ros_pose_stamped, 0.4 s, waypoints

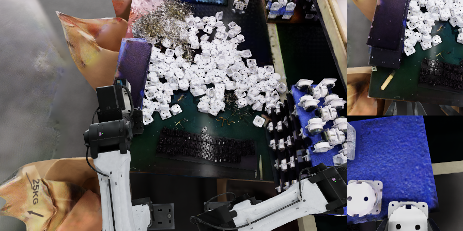R 28 -381 295, -10 -52 -85, -98 18 0, 41. L 276 183 353, 55 -1 -83, -1 -100 0, 22. Camera -19 59 982, 43 -2 -90, -4 -100 0
right_pose: {position: {x: 0.0284, y: -0.3809, z: 0.2950}, orientation: {x: 0.617, y: -0.738, z: 0.175, w: 0.211}}
right_gripper: {position: 0.0408}
left_pose: {position: {x: 0.2756, y: 0.1828, z: 0.3529}, orientation: {x: 0.958, y: -0.004, z: 0.288, w: 0.003}}
left_gripper: {position: 0.0218}

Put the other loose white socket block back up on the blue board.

right_pose: {position: {x: 0.0191, y: -0.4032, z: 0.3006}, orientation: {x: 0.618, y: -0.730, z: 0.186, w: 0.226}}
right_gripper: {position: 0.0356}
left_pose: {position: {x: 0.2756, y: 0.1828, z: 0.3527}, orientation: {x: 0.958, y: -0.004, z: 0.288, w: 0.003}}
left_gripper: {position: 0.0221}
